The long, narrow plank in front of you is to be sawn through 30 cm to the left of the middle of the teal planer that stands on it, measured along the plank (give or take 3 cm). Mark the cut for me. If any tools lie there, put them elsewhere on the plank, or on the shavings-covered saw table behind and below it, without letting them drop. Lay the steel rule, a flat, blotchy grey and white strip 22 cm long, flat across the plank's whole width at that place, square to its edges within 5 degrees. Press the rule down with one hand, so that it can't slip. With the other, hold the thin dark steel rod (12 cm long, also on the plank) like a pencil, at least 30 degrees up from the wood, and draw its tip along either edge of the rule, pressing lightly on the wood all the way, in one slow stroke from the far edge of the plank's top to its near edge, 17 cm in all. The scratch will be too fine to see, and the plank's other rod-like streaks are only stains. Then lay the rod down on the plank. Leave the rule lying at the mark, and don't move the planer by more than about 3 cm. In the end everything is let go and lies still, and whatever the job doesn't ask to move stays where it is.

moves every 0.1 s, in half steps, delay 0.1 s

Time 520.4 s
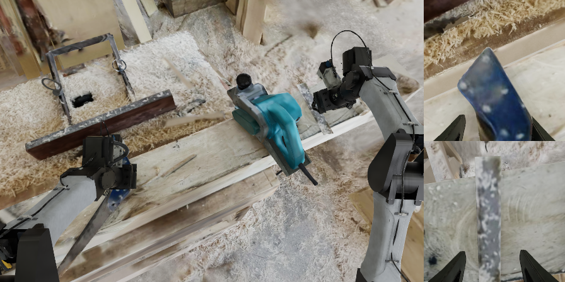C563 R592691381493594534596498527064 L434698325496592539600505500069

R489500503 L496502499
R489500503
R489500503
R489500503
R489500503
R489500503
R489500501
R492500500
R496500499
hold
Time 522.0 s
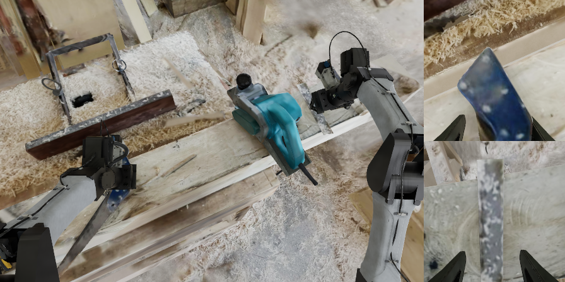C563 R591693382492593535596498526064 L433699325496592538600505500069

R494520498
R494524498
R495526496
R495526496
R495530494
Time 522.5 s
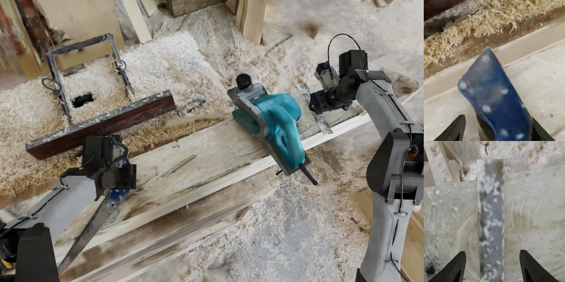C563 R590695382492593536596498526064 L433699325496592538600505500069

R496532493
R498530493
R496530491
R498528493
R497526495
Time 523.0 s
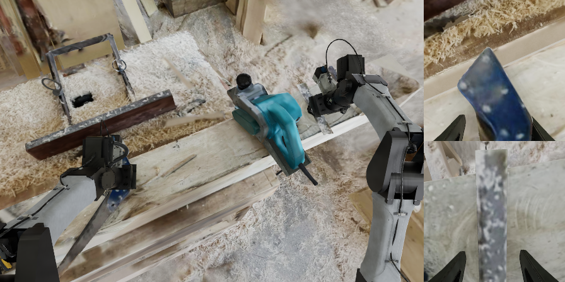C563 R590698381492593536596498526064 L433699325496592538600505500069

R498526493
R498528493
R498528493
R500500500500500500500
R500500500
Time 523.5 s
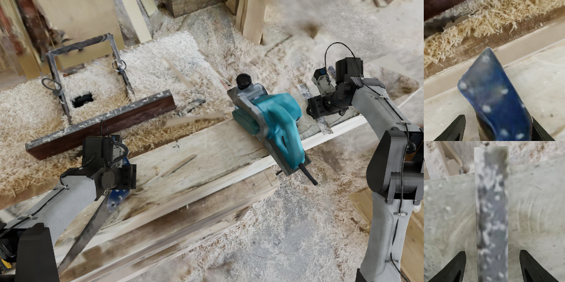C563 R590700382492592537596498526064 L433699325496592538600505500069

hold
hold
R500500500500500500460
R500500500500500500460
R500500500500500500460
R500500500500500500467
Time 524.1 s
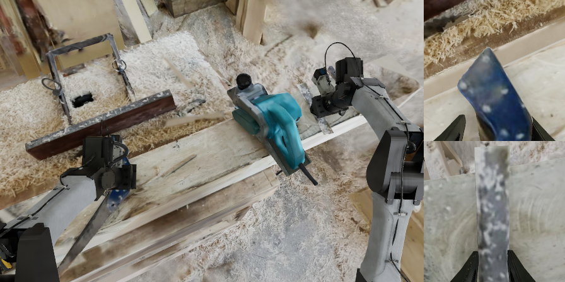C563 R590700382492592537596498526035 L433699325496592538600505500069

R500502500500500500467
R500502500500500500467
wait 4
R500478500 L502504501500500500522
R500452500 L502506501500500500522
R505426489 L502506501501500498518
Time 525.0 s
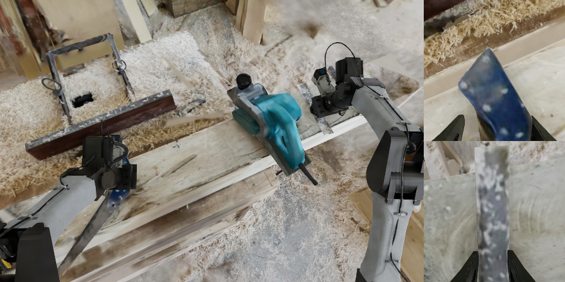C563 R590699381492593535596499526035 L433698325496592538600505500089

R512404487 L501508498
R515384484511500499490 L501510496
R520362481515500500490 L499510496
R521354479517500499490 L502510494
R526362476515500500490 L502510494
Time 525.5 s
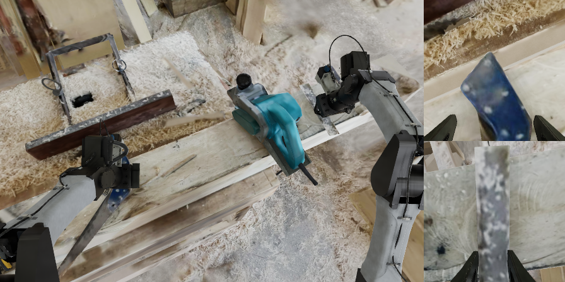C563 R590687375492594532596500526035 L433698326495592539600505501089

R529372471511500499490 L502510494
R531376472511498499490 L502510494
R530370477515498498490 L502510494
R519360476519496499490 L502510494
R508356471521496500490 L502510492
